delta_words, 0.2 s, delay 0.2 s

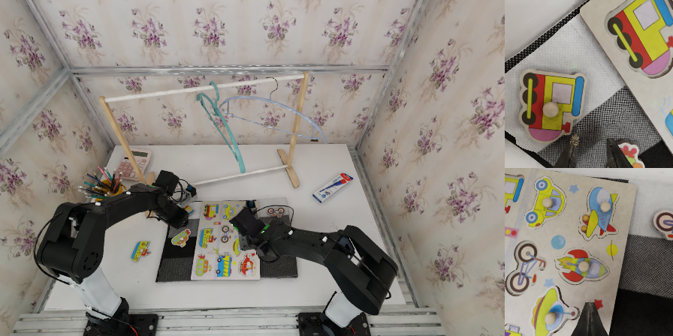R 2 823 400, -14 85 51, 98 4 21, 0. L -249 843 463, 21 96 18, 82 -7 -57, 29. Camera 875, 0 76 65, 100 -1 0

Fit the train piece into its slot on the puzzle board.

L up 13 away 35 tipaway 6 open 1
